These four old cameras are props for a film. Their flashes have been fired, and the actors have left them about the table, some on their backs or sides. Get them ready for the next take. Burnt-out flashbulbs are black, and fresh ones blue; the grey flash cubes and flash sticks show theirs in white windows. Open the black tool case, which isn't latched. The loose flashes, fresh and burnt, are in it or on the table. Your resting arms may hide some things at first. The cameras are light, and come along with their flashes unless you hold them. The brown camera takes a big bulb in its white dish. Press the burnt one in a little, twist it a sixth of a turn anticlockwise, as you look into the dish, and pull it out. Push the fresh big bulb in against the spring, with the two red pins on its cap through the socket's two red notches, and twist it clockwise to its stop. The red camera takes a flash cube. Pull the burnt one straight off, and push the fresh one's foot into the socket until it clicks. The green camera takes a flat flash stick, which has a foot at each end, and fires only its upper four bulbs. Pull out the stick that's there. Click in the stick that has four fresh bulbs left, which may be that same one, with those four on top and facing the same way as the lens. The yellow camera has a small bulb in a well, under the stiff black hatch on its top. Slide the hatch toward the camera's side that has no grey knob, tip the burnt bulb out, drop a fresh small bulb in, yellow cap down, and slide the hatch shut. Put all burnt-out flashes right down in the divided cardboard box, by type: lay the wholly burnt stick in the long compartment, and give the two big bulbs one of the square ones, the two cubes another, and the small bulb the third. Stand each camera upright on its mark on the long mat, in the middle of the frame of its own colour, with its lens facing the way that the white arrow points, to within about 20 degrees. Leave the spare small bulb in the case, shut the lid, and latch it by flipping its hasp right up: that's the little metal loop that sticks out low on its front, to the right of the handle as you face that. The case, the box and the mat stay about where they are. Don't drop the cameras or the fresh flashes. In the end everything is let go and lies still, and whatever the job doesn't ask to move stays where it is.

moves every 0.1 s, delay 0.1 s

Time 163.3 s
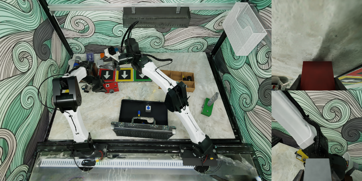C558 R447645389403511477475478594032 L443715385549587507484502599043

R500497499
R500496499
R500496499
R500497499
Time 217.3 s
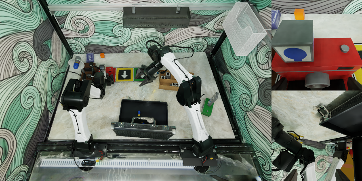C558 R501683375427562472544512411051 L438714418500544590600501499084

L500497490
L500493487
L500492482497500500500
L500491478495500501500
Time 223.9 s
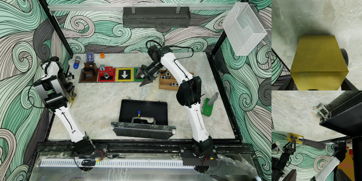C558 R501683375427562472544512411056 L380709371495597474598500480059

L500500500499500500483
L501500500499500500483
L500500500499500500483
hold
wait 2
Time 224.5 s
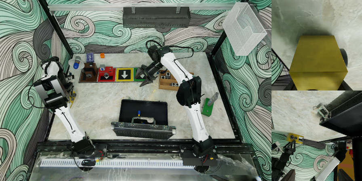C558 R501683375427562472544512411058 L380709371495597474598499480053

hold
L501502498
L501502497
L502497496
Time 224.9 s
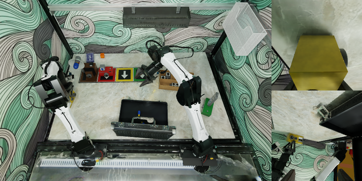C558 R501683375427562472544512411058 L380709371495596474598500480053

L502493495
L503484495
L503475497501499500490
L504464506507495501490
L506458513513491502490
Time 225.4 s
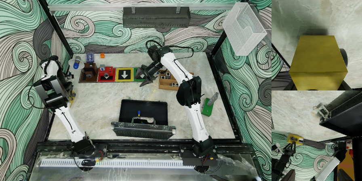C558 R501683375427562472544512411058 L380706370496596473598499480053

L521457515520482500490
L536459516526475498490
R501502502501500498500 L553463516530469494490
R503504504502501496500 L562469519533465490490
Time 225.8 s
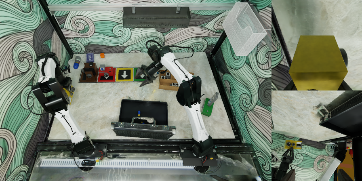C558 R501683375427562472544512411058 L385695372497599487600503496053

R504495517511504493500 L564473524536462488490
R504486529521506490500 L562473529539461486490
R502468539533510488500 L560470533541461484490
R499454543541513487500 L558466537543462483490
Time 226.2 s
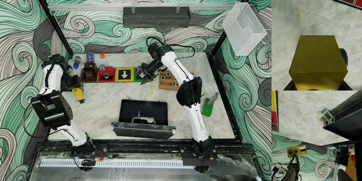C558 R502682379430569480543518411058 L405688370505599514596492528053

R497447527544514487500 L555462540544463480490
R496437515547514489500 L553459542544464478490
R495438504547514493500 L548455542544465474490
R492441504548514496500 L544451543544466471490
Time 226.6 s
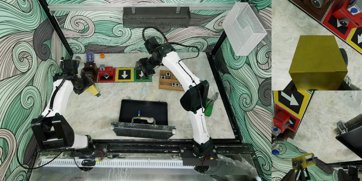C558 R501672381441580511540541418058 L424682373509588546579465551053

R488448508547516501500 L538448542543466468490
R484449511547517506500 L533444543543467466490
R478446515546518512500 L530443541542468464490
R473439519545518517500 L527442539542469463490
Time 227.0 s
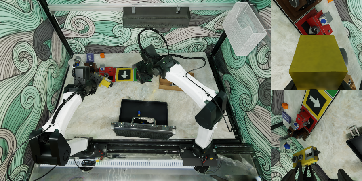C558 R496663375446572544537567436058 L439677378512569571550434556053

R466443523541519520500 L525445534540472464490
R462451524537520522500 L524448530538474465490
R461470522530519521500 L519455523532479469490
R460488521524518519500 L517464518526484474490
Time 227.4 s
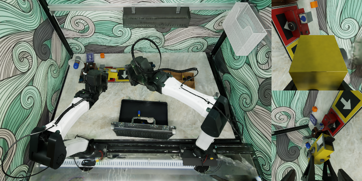C558 R486658376445550567525586456058 L449674384509550586520415548053

R465510518517515514500 L507468513521489481490
R471523514511513510500 L502470511518492487490
R485510511509510508500 L498471509516494491490
R495493510508508508500 L500473508514496493490
